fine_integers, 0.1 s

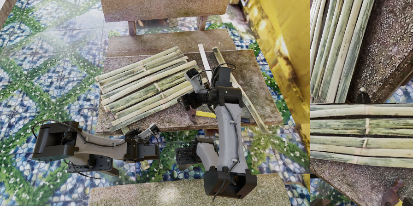R 217 -209 219, 49 42 -76, 50 -85 -15, 92. L 134 15 60, 80 -11 -59, -55 -53 -65, 1. Camera -135 -45 856, 46 -3 -89, -7 -100 0
21700,-20950,21925,-26137,-6325,-8755,9200,13441,1514,6007,-21752,12824,-11821,100

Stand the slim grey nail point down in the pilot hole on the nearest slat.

20647,-16844,20269,-23435,-8934,-9983,9200,14047,2850,7450,-23012,9674,-14930,0
